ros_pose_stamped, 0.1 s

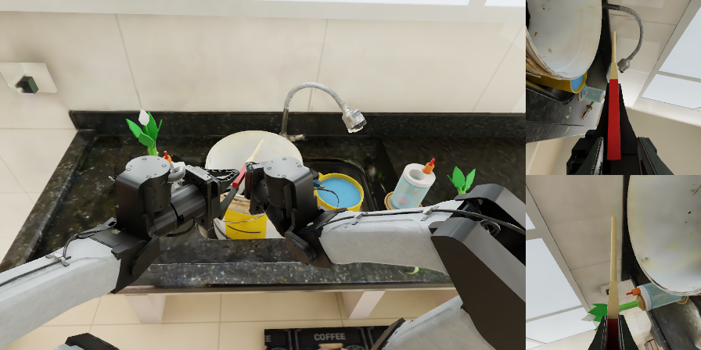R 356 -7 238, 91 35 -23, -26 5 -96, 10. L 296 28 263, 69 -69 -21, 25 -4 97, 32. Camera -120 6 702, 70 -6 -71, -4 -100 4
right_pose: {position: {x: 0.3557, y: -0.0067, z: 0.2377}, orientation: {x: -0.615, y: 0.488, z: -0.316, w: 0.533}}
right_gripper: {position: 0.0102}
left_pose: {position: {x: 0.2959, y: 0.0284, z: 0.2630}, orientation: {x: 0.695, y: 0.350, z: 0.195, w: 0.597}}
left_gripper: {position: 0.0321}

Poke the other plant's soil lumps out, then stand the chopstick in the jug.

right_pose: {position: {x: 0.3559, y: -0.0069, z: 0.2377}, orientation: {x: -0.615, y: 0.489, z: -0.315, w: 0.533}}
right_gripper: {position: 0.0000}
left_pose: {position: {x: 0.2985, y: 0.0236, z: 0.2570}, orientation: {x: 0.696, y: 0.359, z: 0.194, w: 0.591}}
left_gripper: {position: 0.0323}
